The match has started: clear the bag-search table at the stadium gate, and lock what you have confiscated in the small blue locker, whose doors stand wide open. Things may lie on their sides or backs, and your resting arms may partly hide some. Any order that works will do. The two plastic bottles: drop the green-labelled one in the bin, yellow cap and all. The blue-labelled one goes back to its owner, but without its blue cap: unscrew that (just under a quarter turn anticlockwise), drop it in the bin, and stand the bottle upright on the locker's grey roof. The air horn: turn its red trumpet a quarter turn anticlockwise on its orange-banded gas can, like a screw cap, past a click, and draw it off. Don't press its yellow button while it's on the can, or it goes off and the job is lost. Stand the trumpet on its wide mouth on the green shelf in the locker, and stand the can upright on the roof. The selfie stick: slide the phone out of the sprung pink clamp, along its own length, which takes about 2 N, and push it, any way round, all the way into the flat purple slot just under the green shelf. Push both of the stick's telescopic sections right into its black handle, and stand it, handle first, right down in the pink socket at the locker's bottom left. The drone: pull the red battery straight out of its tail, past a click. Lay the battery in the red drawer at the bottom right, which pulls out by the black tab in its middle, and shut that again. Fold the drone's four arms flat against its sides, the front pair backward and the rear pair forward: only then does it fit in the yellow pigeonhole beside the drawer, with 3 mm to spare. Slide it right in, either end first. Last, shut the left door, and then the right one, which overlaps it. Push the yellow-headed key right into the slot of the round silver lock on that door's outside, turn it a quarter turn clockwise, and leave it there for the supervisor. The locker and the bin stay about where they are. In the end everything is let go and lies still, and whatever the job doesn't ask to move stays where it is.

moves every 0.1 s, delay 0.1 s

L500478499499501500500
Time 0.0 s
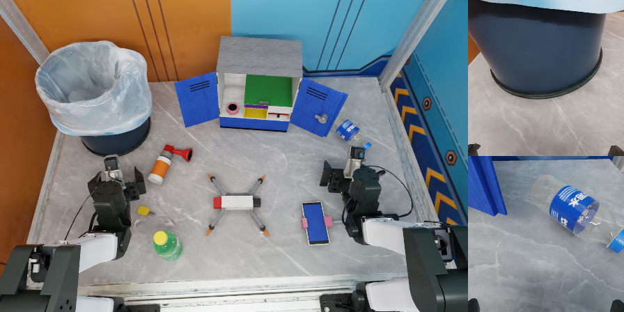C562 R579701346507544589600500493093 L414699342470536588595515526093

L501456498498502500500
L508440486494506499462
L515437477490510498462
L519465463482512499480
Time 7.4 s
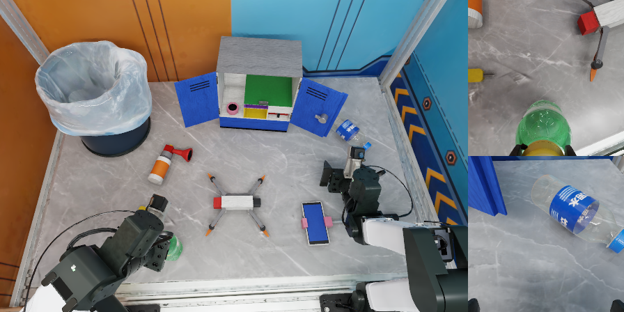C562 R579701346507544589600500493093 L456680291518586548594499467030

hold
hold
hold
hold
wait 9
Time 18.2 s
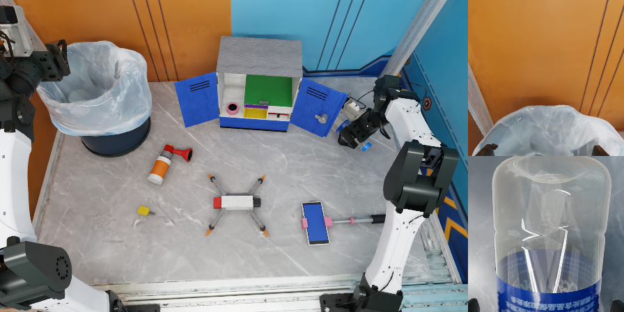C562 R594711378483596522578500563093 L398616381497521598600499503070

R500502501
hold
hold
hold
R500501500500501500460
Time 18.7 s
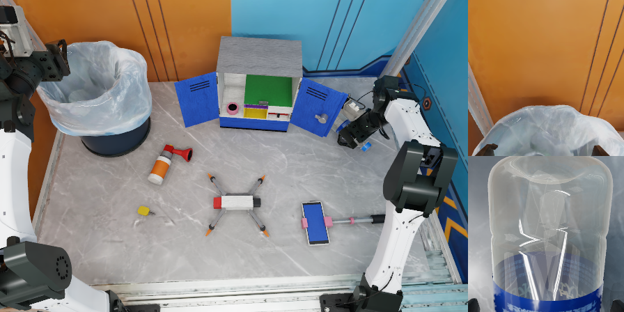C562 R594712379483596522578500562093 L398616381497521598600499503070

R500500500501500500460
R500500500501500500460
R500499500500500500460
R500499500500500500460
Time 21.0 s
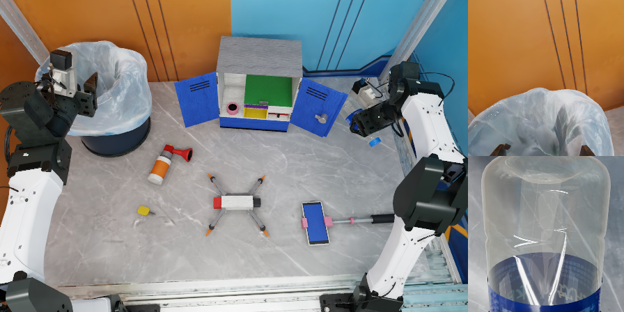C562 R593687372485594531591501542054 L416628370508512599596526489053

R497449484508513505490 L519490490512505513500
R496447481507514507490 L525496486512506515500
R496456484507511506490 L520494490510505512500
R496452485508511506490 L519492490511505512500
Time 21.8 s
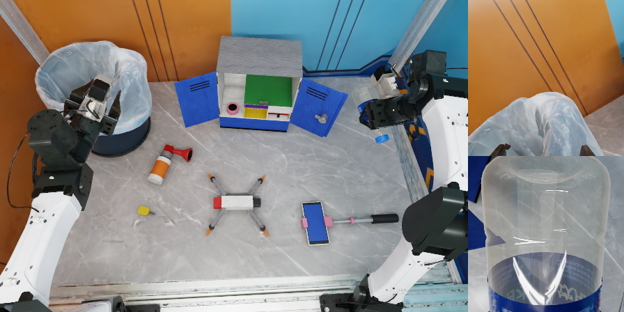C562 R591666364485590541598507520054 L428633363518504598586549483053

R488447486510511509490 L520494488511505513500
R484443485510513510490 L525499485511506514500
R476440485512513511490 L528501484512507515500
R468442485512513512490 L527501485512507516500
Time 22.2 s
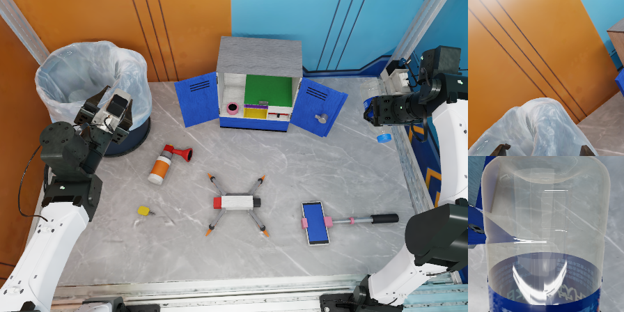C562 R589657359484587546599514508054 L435635359523500597578560481053

R463447486512512512490 L526499485512507515500
R460454489511513514490 L527499484513507516500
R460461491510514514490 L527499483513507516500
R462467493509514514490 L526500484512506515500
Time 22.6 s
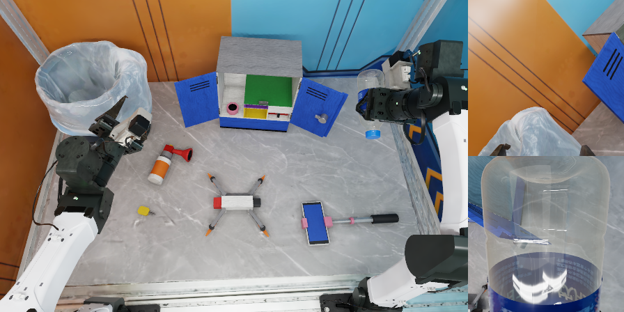C562 R577645355480582554597525499054 L444639355531498595567572480053

R463468496510514514490 L526500484512506515500
R464467499511515515490 L527501484513506516500
R467466500512515514490 L525502485512506515500
R465466501512515515490 L525503485512505515500
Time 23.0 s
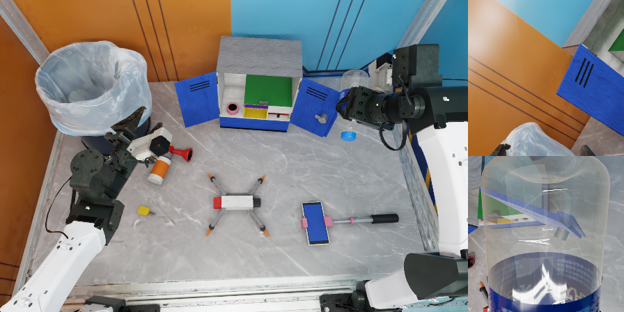C562 R563642352475579556592537489054 L453642349540496592553583481053

R465466501513515516490 L525503485512505515500
R468468502512515515490 L524502485511505514500
R467473503512515517490 L524503485512505515500
R466477505513515518490 L525504485512505516500
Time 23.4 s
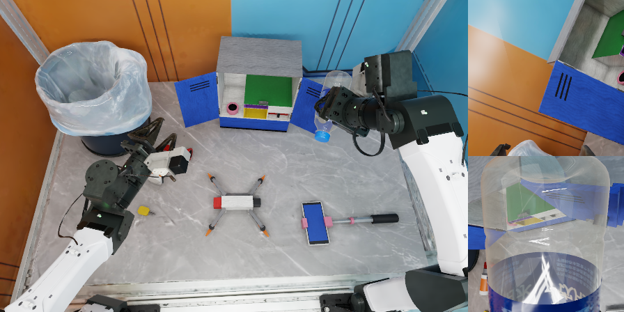C562 R549639349471574561585549480054 L462646344547496588539591484053

R470481505512514517490 L523504486511505514500
R471485508513513518490 L524505485511505515500
R472488511514514520490 L524506485511505515500
R477489511514513519490 L523505486510504514500
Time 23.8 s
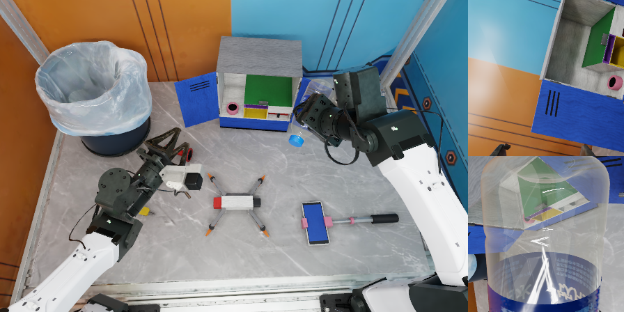C562 R538644347468571563575560471054 L471649339555497584523597489053

R477490513515512521490 L524506486511505514500
R477491515516513522490 L525507485511505515500
R480488514515511521490 L522507487510504513500
R478488515515510522490 L523509487510504514500
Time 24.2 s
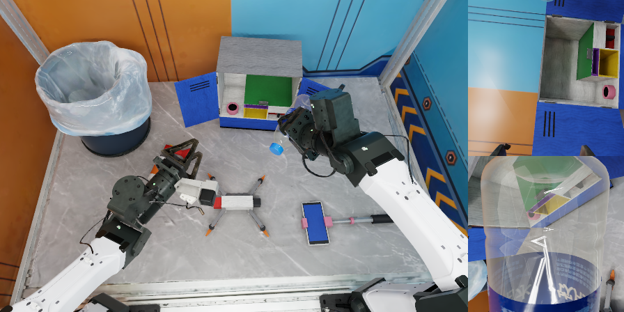C562 R530655347465567566562569463054 L480652334562499579508600496053

R480485516516510522490 L522510489509504514500
R481486514515510521490 L522511489508504514500
R486477513514508517490 L515510494506502510500
R489471514515507516490 L513513497504501509500
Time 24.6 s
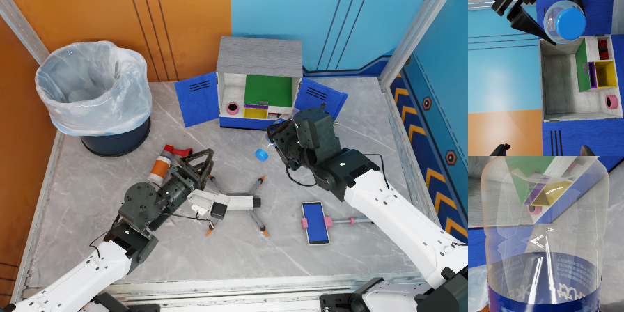C562 R524664347461561569548577459054 L487653329567500575495600505053

R491473514514506515490 L512514498503501509500
R491480512512505513490 L513514497502502508500
R491481510511504512490 L511512497502501507500
R492479511511504511490 L510511498501501506500
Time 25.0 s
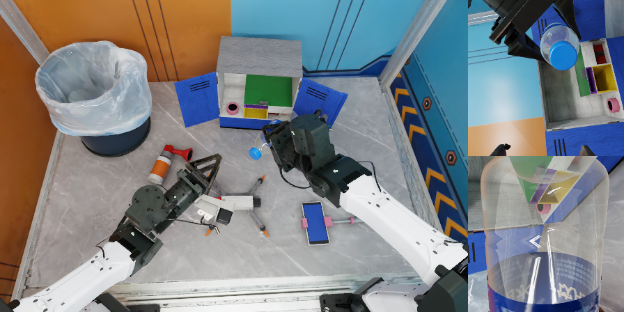C562 R521665348458555572538583459054 L490655327568502573488599509053

R492481510511503510490 L509511499501501506500
R493483510510503509490 L509512499501501506500
R493485510509503508490 L509512499500501506500
R494486510509503507490 L509512499500501506500
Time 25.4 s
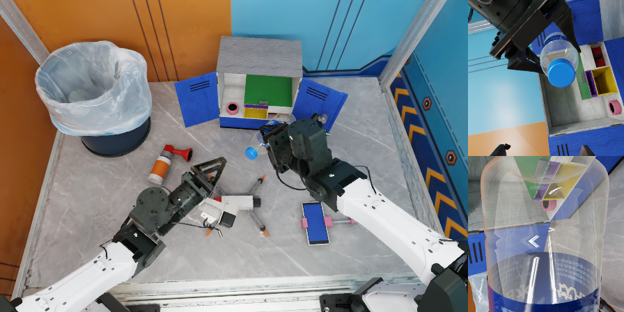C562 R519666348456551574532586459054 L493656326570503572484598512053

R495484509509503506490 L506510500499500504500
R498482509509503505490 L504510502499500503500
R499480509509502504490 L503509503498499503500
R500479509509502503490 L503509503498499502500
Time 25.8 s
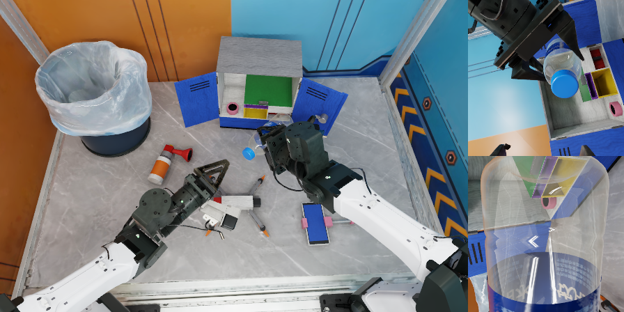C562 R517667349455550574529587459054 L494657325570503571482597514053

R500481508508502503490 L503508503
R500481508508502503490 L503508502
R500482507508502502490 L503506502
R500485505506501502490 L502503501
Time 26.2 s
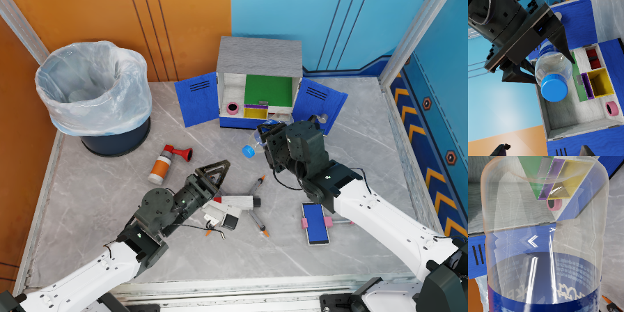C562 R517665350455547576527588461054 L494658325570505572480597512053

R500489503504500501490
R499492501
R500495500
R500495500
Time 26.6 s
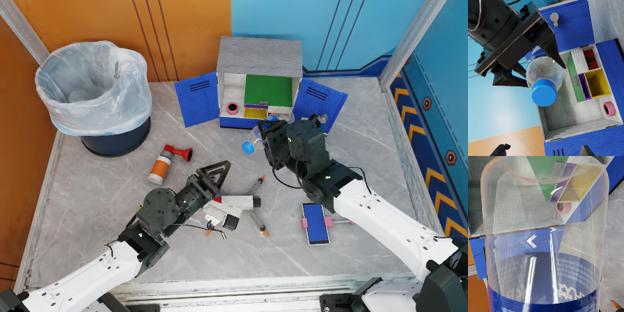C562 R517663351455544578525590464054 L494659326569506572480597512053

R500496500
R500496500
R500496500 L500498500
R500496500 L500498500
R500496500 L500498500
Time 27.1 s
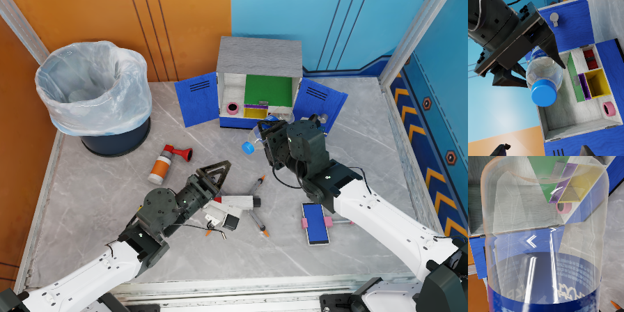C562 R517663351455544578526590464054 L494659326569506572479597512053

R500496500 L500498500
R500496500
R500496499 L500498500
R499497499 L500498500
L500498500
L500498500
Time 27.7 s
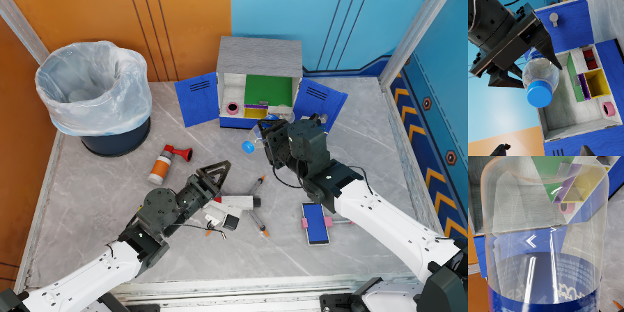C562 R517662351455543578526590465054 L494660326569506572479597511053

R500502499 L500498500
R500502499 L500498500
R500502499 L511498510
R500502499 L521498517
R500502500 L526498521
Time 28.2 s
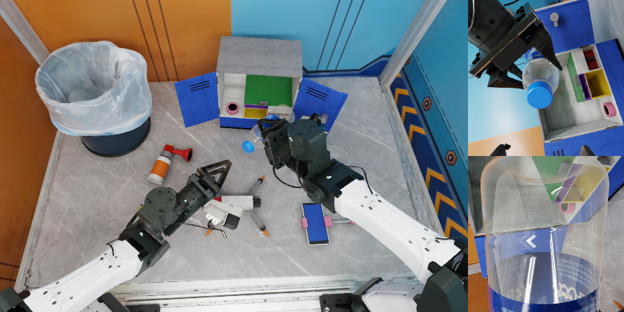C562 R517662351455543578526590465054 L496659327569507572479597511053

L517498514
L512494512502499498500
L511493511503499498500
L513493513503499498500
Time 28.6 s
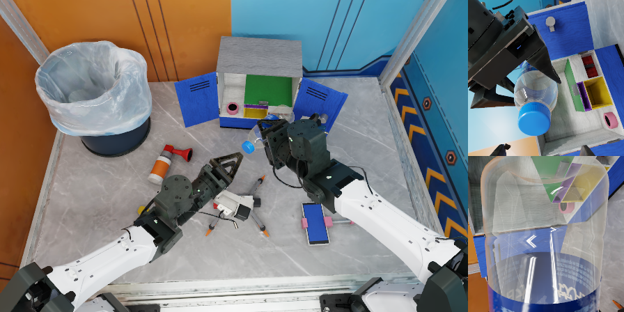C562 R517662351455543578526590465054 L502661332570509571478597509053

L511495511503500498500
L509495509503500498500
L508495508503500498500
L508494508503500498500
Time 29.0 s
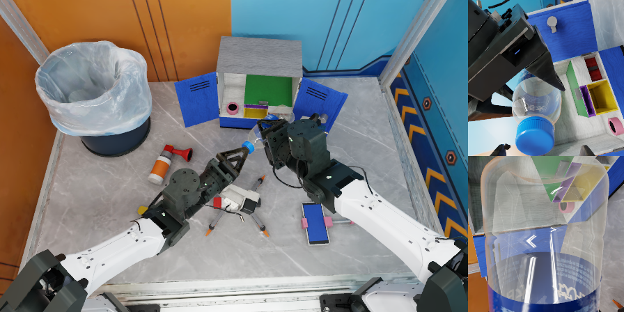C562 R517662351455543578526590465054 L505661335570509571478597509053

L508494508503500498500
L508495507502500498500
L506495505
L504495503
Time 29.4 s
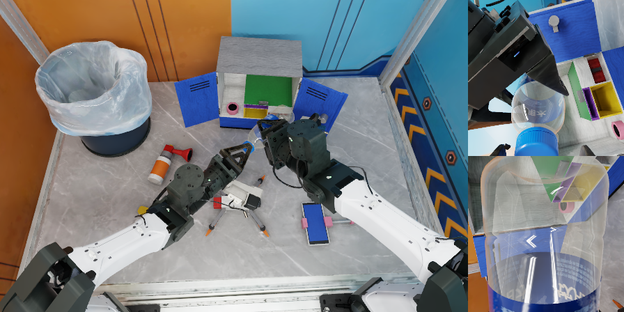C562 R517662351455543578526590465054 L507661338570508571478597510053

L502496501
L502497501
L502497501
L501497501
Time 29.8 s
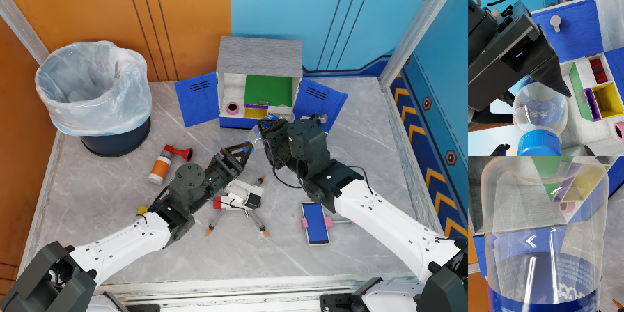C562 R517662351455543578526590465054 L507660338570508571479597510053

L501497501
L500497500
L500498500
hold
